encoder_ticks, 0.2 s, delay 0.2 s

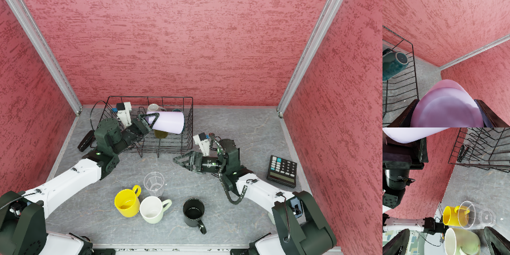R joints 25 81 39 26 -52 52, 283 -26 197, 20 96 -19, 36 -25 -90, 98. L joints -23 83 54 24 18 -59, 410 74 291, 76 -65 -8, -27 -42 86, 67. Camera -107 -58 879, 63 -1 -78, 0 -100 1
2334,2974,2491,2339,1458,2640,98,1782,2987,2666,2327,2247,1377,67

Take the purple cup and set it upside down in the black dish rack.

2428,2873,2493,2056,1679,2516,99,1739,3132,2918,2054,2170,1566,26
